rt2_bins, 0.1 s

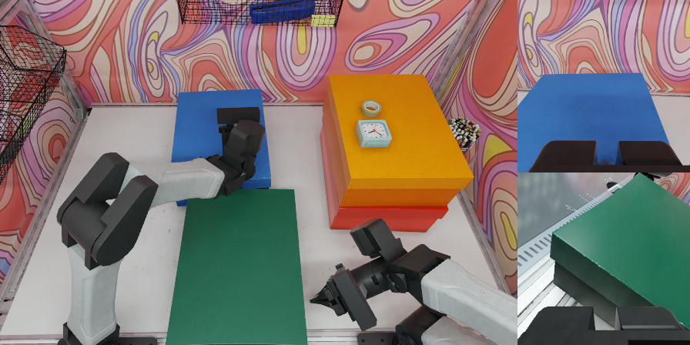R 96 -122 55, -20 80 -56, 82 45 35, 0. L 480 50 124, 95 11 -28, 10 -99 -5, 0. Camera -110 3 768, 60 -1 -80, -2 -100 1

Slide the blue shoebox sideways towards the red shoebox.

0 128 128 128 128 128 128 255 129 128 139 124 123 129 255
